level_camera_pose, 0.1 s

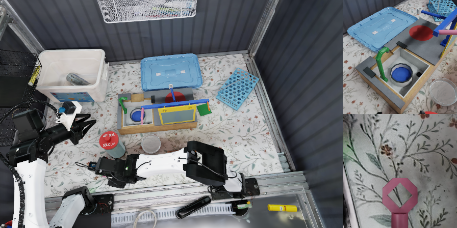R -258 862 167, -50 86 10, 18 -1 98, 14. L -309 656 323, 63 43 65, 72 0 -70, 30. Camera 923, -2 89 46, 100 2 0
R436716292450586510518499598014 L423664331563543565572500430030

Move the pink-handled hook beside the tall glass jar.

R426715296449585517531499595000
